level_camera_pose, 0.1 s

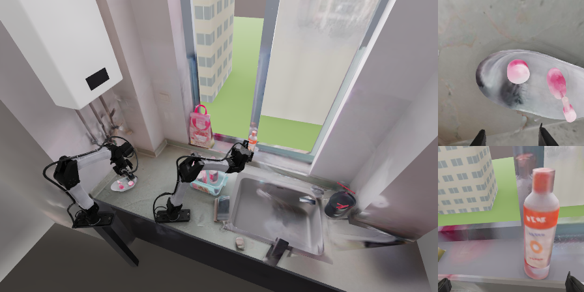R 154 932 932, 20 21 96, 96 14 -23, 91. L -599 1040 820, -5 99 11, -68 4 -73, 40. Camera 1165, 0 70 72, 100 0 0
R539733483520521596596514477091 L350760455495599511432504427040

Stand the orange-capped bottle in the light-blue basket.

R550736493531524592594510466091 L350760455495599511431504427039
